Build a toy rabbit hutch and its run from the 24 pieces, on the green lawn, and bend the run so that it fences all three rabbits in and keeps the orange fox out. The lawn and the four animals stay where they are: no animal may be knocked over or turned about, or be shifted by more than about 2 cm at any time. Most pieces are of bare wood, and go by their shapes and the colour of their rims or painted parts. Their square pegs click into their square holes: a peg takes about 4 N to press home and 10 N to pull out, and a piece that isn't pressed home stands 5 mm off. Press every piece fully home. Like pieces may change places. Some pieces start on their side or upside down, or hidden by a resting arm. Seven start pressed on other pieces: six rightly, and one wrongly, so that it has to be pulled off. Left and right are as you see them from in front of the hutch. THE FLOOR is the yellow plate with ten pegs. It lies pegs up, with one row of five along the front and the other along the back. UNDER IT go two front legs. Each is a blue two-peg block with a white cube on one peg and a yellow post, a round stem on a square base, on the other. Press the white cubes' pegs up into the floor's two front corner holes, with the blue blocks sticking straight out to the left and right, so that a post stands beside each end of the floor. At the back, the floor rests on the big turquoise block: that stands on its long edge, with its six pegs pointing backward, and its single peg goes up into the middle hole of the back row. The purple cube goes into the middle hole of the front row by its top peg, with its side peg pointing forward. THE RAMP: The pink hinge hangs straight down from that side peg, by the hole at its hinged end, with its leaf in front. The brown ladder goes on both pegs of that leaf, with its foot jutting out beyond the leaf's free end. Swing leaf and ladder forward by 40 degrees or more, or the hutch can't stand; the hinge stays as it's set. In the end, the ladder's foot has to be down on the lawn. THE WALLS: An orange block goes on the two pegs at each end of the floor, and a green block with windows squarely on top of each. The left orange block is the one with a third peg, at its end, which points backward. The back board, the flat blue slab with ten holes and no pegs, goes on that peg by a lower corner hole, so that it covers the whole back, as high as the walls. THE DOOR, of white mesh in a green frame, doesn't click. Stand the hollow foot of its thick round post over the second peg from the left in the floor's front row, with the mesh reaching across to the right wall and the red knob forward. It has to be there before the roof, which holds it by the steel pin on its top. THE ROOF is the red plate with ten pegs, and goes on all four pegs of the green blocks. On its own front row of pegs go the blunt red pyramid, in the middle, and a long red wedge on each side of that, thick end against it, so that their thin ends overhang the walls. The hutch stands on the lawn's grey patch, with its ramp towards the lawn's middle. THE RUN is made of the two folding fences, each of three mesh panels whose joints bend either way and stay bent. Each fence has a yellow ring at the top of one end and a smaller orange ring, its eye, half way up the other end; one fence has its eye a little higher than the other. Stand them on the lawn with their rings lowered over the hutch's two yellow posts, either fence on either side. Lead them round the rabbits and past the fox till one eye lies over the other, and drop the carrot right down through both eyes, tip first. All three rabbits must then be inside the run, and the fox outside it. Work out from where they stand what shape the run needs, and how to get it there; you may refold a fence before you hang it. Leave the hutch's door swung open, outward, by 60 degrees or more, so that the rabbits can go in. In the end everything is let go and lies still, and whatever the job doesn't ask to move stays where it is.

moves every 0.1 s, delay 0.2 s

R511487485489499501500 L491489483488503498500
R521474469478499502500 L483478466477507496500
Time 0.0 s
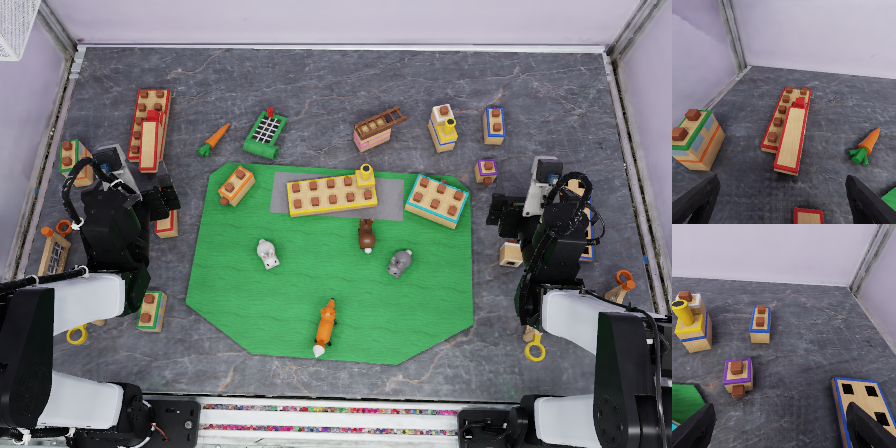C567 R579696348510538592599493492092 L412693354478532592597502522092

R529460457470498503500 L476466453468509494500
R527463450464496504500 L478470446461512494500
R521488439452494506500 L486496437449516492500
R518504429445493508500 L489511426441518489500
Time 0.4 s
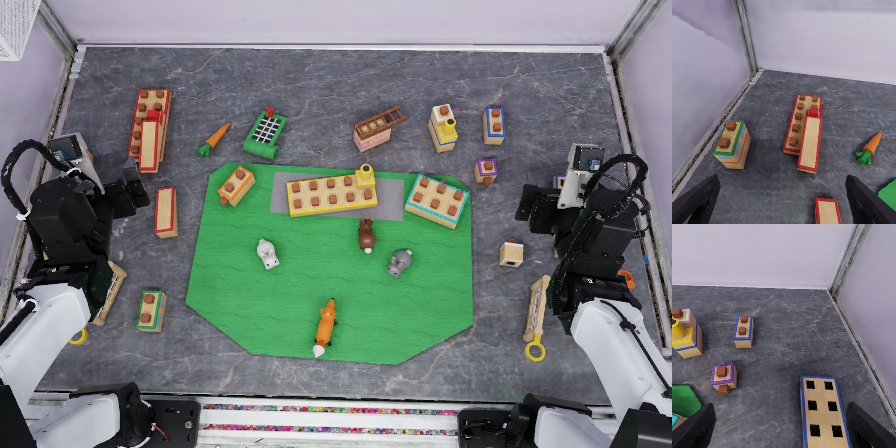C567 R590675342514546588599492488092 L402673348480541589598503521092

R517496423445492510500 L490503419441519488500
R517485422447492510500 L491492417443519486500
R503495437460492510500 L503500432457517487500
R488509453472492509500 L516511448469514488500
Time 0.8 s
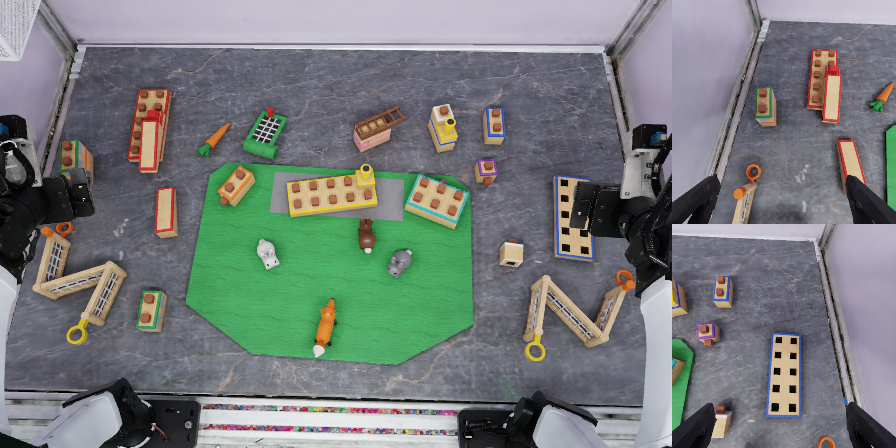C567 R601669330512575565599493490092 L392669336486573567599507512092

R479518465482493509500 L524518462480511490500
R483512480489495507500 L519511477488507493500
R488506489494496505500 L512503488495505496500
R491504493496497504500 L508501494497503497500
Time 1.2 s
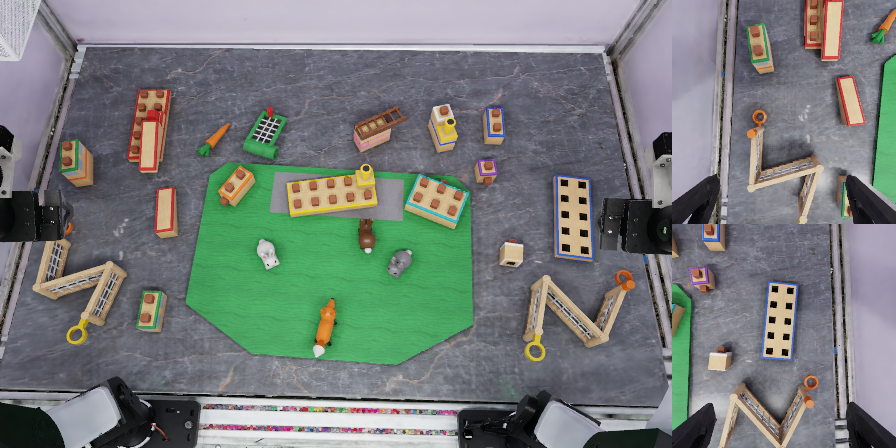C567 R602668318506589544600497494092 L391669323497590544600502502092

R493502496498498503500 L506499496498503497500
R496500499 L505499498
R498499501 L503498499
R499498502 L502499500
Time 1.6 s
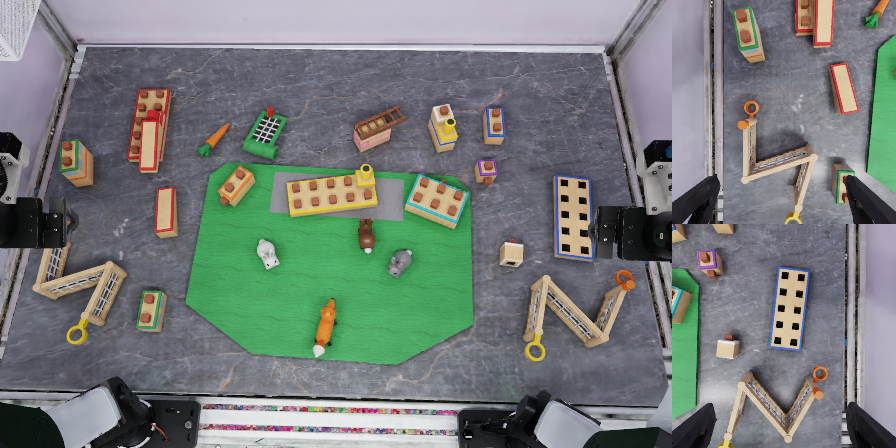C567 R600670315501592540600500497092 L393670320501591541600500498092

R500498502
R501498502
R501498502
R501498502
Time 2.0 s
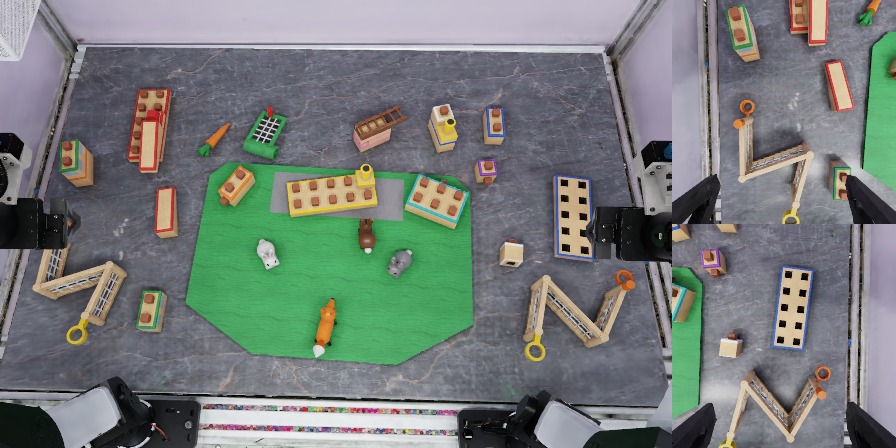C567 R599670315500592540600501497092 L393670320502592540600499497092

R501498502
R501498502
R502498501
R501499501
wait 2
R499503519503502499500
R496507538505504498500
R489515558507505497491
R487520568507506497491
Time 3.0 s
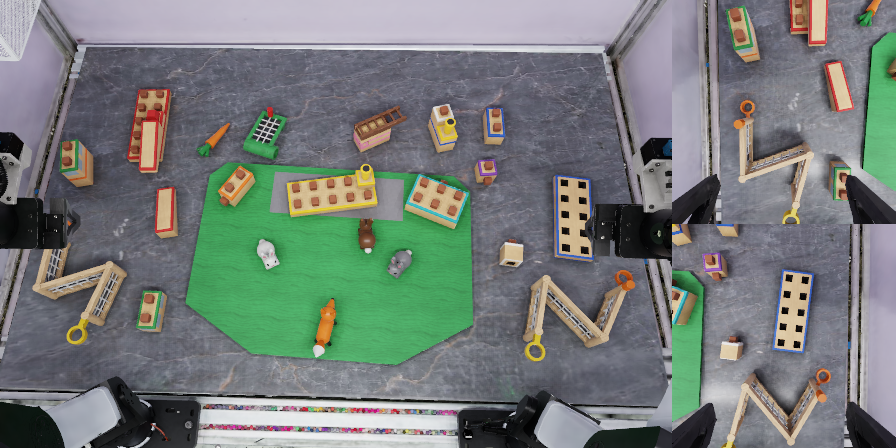C567 R597670320500591542600501498092 L393670320502591540600499497092

R484524571507506497490
R483526571506506497494
R482525571506506498491
R481524570506506498494
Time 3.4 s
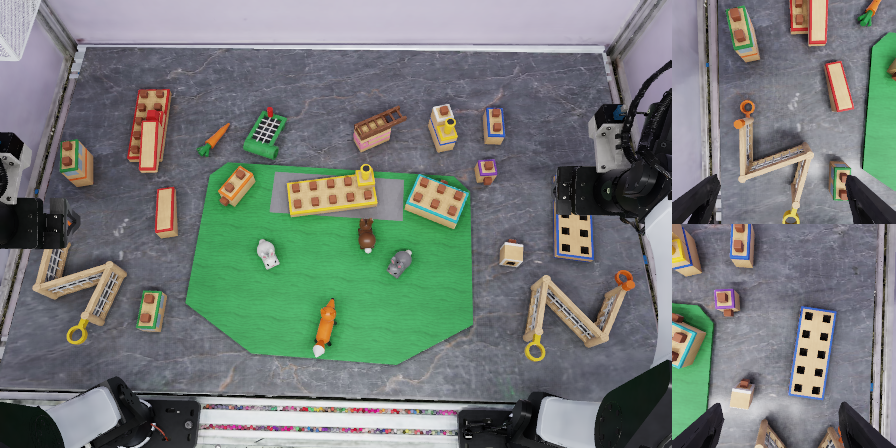C567 R589680340499590543600501500079 L393670320502592540600499497092

R481525569506506498491
R481527567505505498494
R483526563505505498492
R485525560505505498495
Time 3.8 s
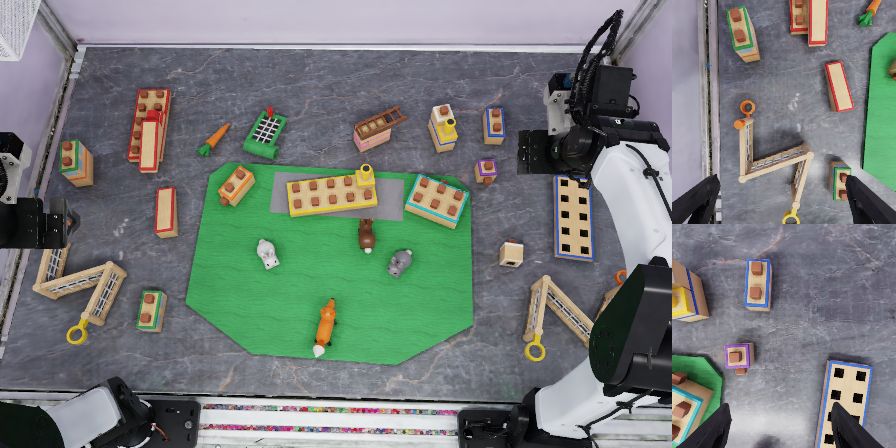C567 R580691362498589545600502500068 L393670320502591540600499497092

R489520552505505498494
R491516546505505498500
R497516532504505498500
R501517522503504498500
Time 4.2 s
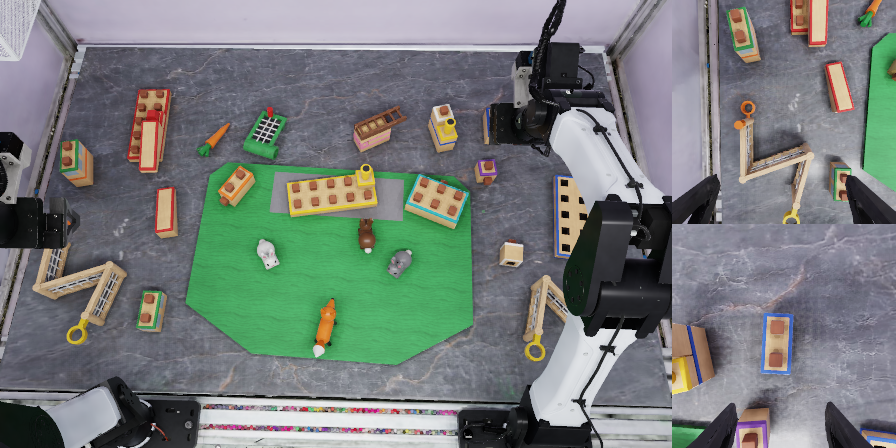C567 R574699379499588547600502499060 L393670320502591541600499497092

R505513511502504498500
R506508507501503498500
R506503505502503498500
R506502505501503497500
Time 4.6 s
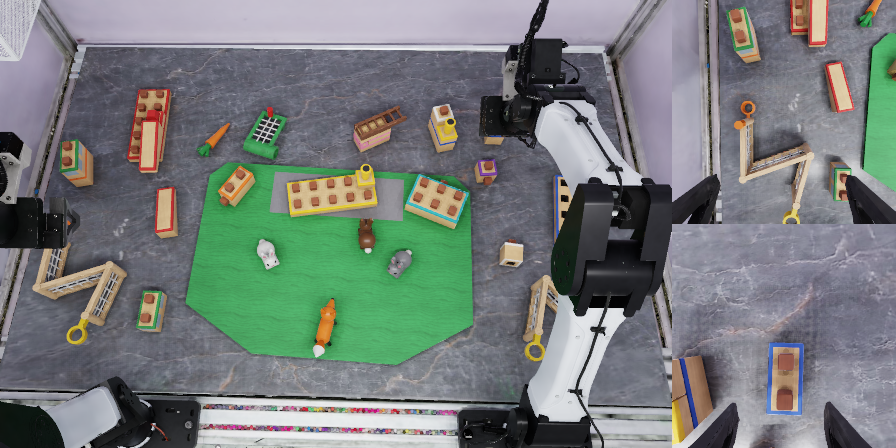C567 R573703384499587549600502498060 L393670320502591541600499497092

R506503504501503497500
R506503503501503497500
R505504502
R503504501
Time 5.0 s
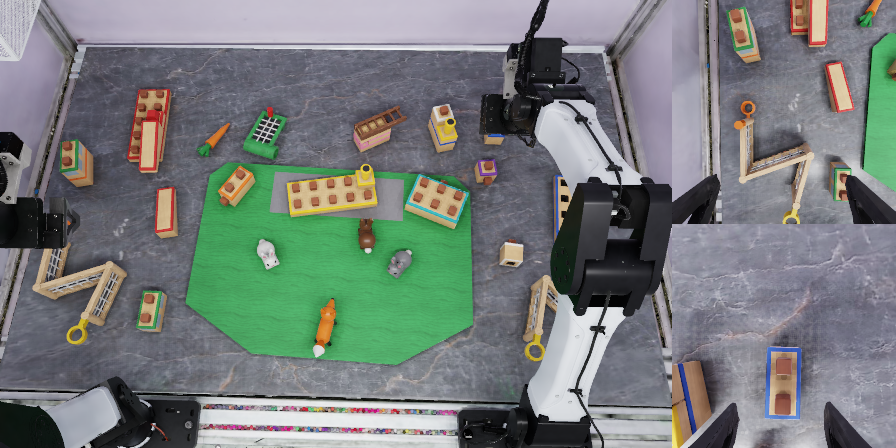C567 R574702385500587550600502497060 L393670320502591541600499497092

R502504499
R500503499
R499502498
R499502498
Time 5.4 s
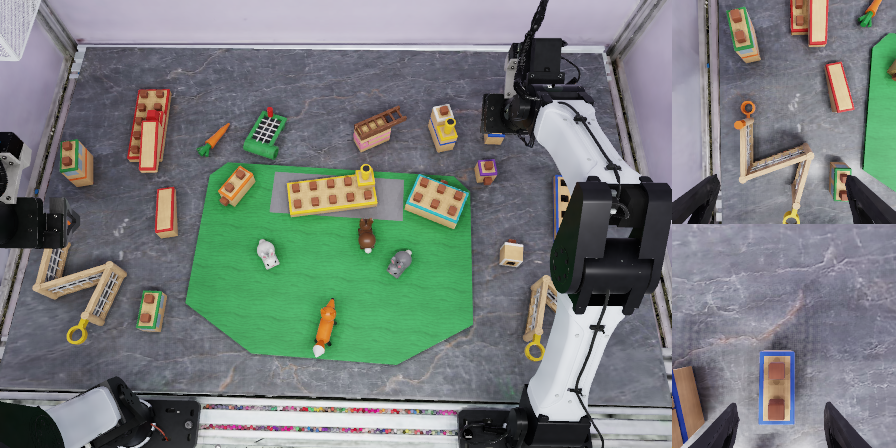C567 R575703385503586550600500495060 L393670320502591541600499497092

R499502498
R500502498
R500502498
R500502498
R500502498
R500502498
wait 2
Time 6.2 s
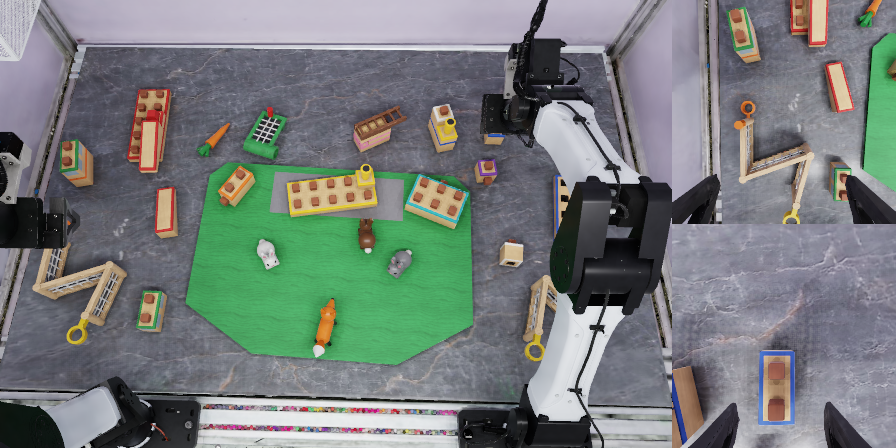C567 R575703385503587550600500495060 L393670320502591541600499497092

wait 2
R498505503
R497511507501500501500
R497521509
R497529510500501501500
R497527508
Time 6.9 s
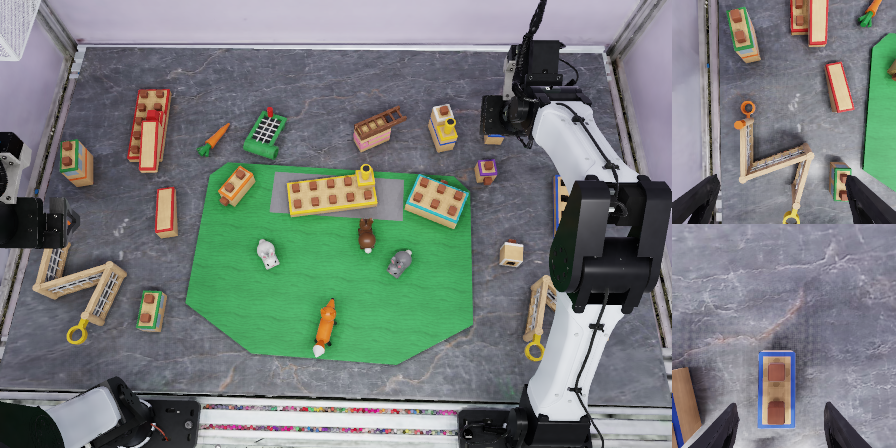C567 R575705386503586550600500495060 L393670320502591541600499497092

R497521507
R498510506
R498502506
R498499505
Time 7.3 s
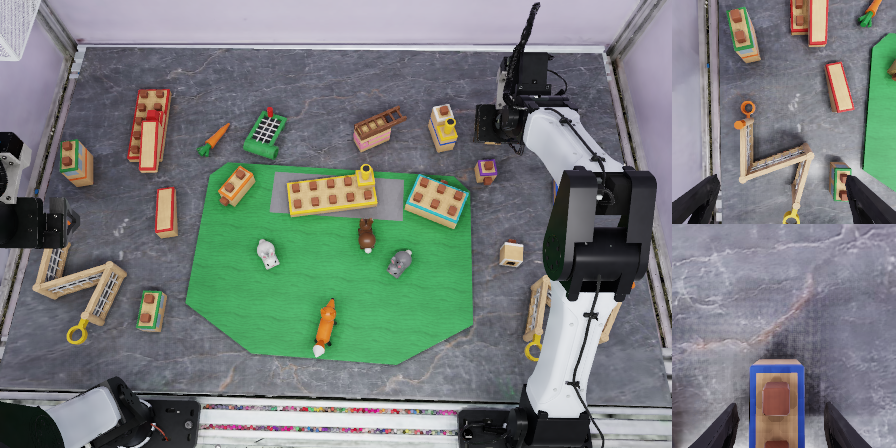C567 R575714387503587549600500494060 L393670320502591541600499497092

R498499503
R498500502
R499500502
hold
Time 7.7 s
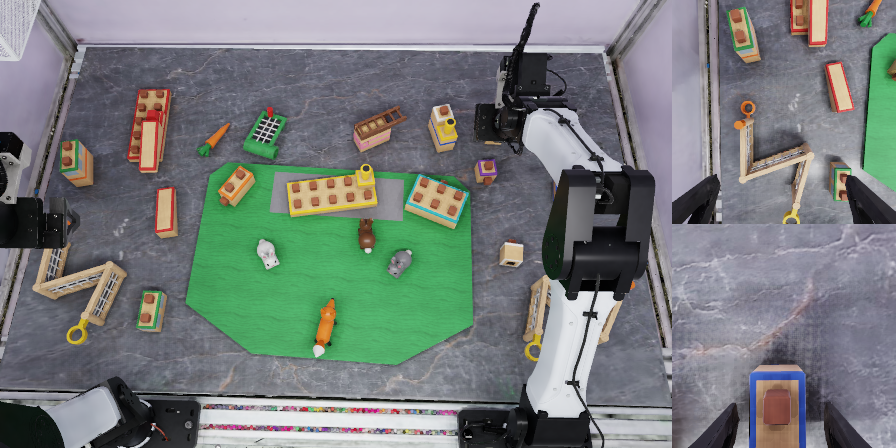C567 R574714388503587550600500494060 L393670320502591541600499497092

hold
hold
R500499501500500500460
R500498501500500500460
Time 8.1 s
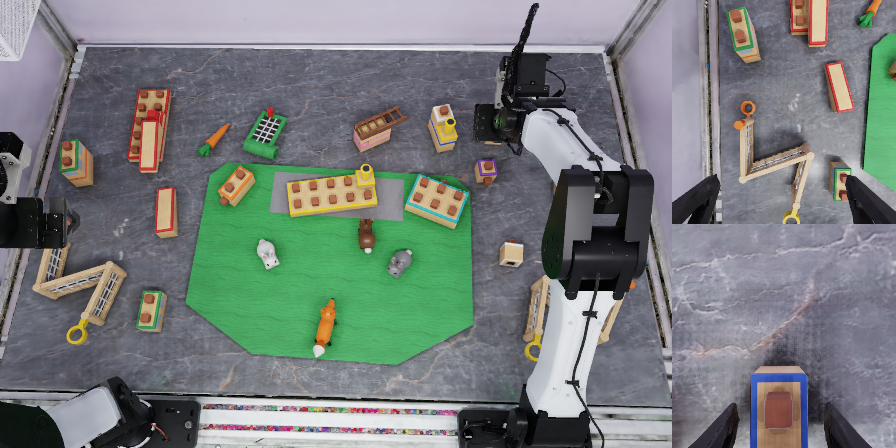C567 R574714388503587550600500494060 L393670320502591541600499497092

R500498501500500500460
R500498501500500500469
R500498501500500500469
R500498501500500500469
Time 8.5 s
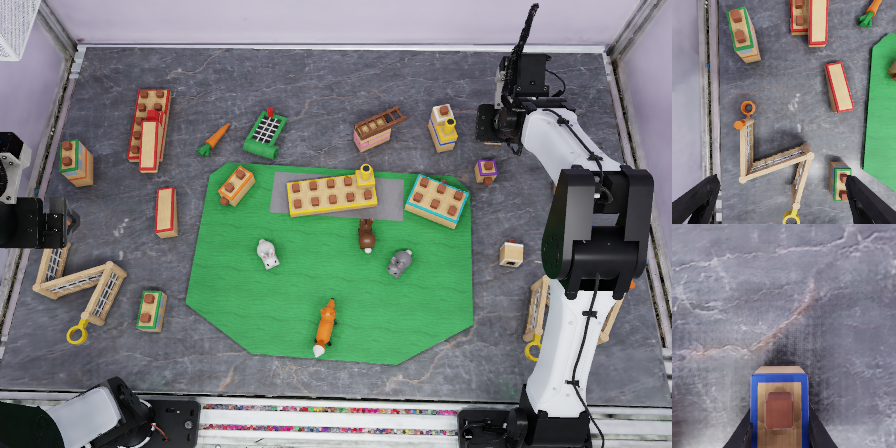C567 R574714388503587550600500494031 L393670320502591541600499497092

R500498501
hold
hold
hold
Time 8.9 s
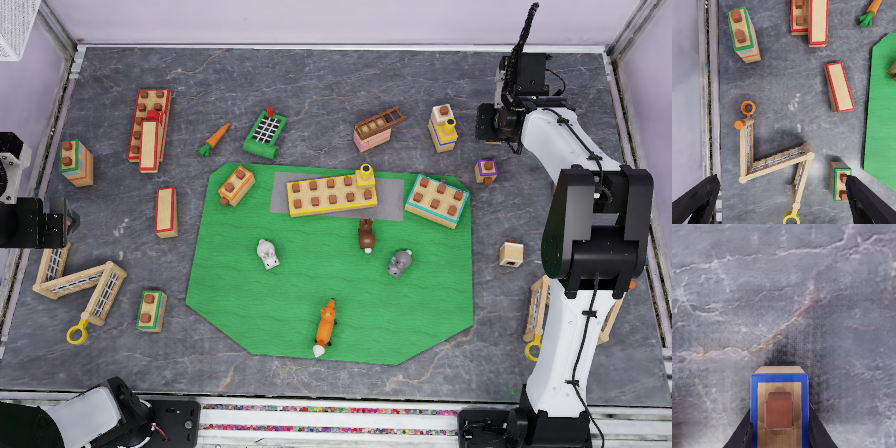C567 R574714388503587550600500494031 L393670320502591541600499497092

hold
hold
hold
hold
